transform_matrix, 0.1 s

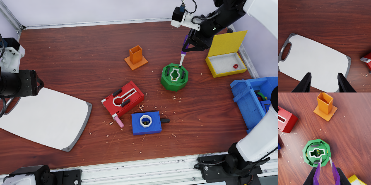R 394 -196 185, 19 40 -90, 89 -46 -2, 30. L 273 307 197, 47 -1 -88, 0 -100 1, 47. Camera 10 11 617, 44 -5 -90, -9 -100 0
right matrix: 0.419 0.889 0.186 0.394 0.793 -0.458 0.401 -0.196 0.441 -0.021 -0.897 0.185; gripper: 0.030
left matrix: 0.883 -0.005 0.470 0.273 -0.001 -1.000 -0.007 0.307 0.470 0.005 -0.883 0.197; gripper: 0.047

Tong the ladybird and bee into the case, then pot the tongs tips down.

right matrix: 0.257 0.955 0.147 0.363 0.824 -0.295 0.484 -0.177 0.506 -0.004 -0.863 0.170; gripper: 0.029
left matrix: 0.883 -0.005 0.470 0.273 -0.002 -1.000 -0.007 0.307 0.470 0.005 -0.883 0.197; gripper: 0.048
